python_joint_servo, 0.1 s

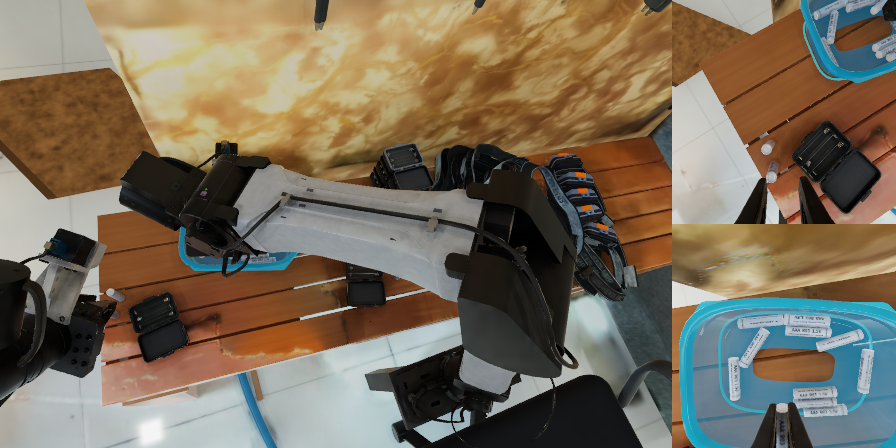R joints 49 114 85 -51 16 60, 308 -30 65, 32 -4 -95, -23 -97 -4, 10. L joints -32 68 37 -28 1 2, 245 152 89, 44 -31 -84, -57 -82 -1, 24. Camera 89 -30 615, 32 -26 -91, -32 -93 16
right.servo_j([0.848, 1.982, 1.484, -0.885, 0.273, 1.056])
right.gripper.move(0.010)
left.servo_j([-0.557, 1.178, 0.652, -0.480, 0.026, 0.042])
left.gripper.move(0.024)

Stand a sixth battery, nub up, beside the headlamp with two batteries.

right.servo_j([0.756, 1.844, 1.445, -0.926, 0.078, 1.131])
right.gripper.move(0.005)
left.servo_j([-0.695, 1.100, 0.642, -0.386, -0.052, 0.080])
left.gripper.move(0.025)
